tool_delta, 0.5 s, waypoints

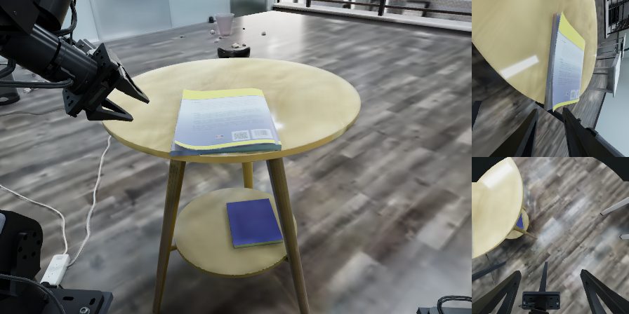R 389 95 491, 4 88 48, 100 -2 -5, 92. L -174 209 508, 54 70 46, 73 -66 16, 39. Camera 290, -2 52 85, 100 3 0

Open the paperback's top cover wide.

L495526541462505476489
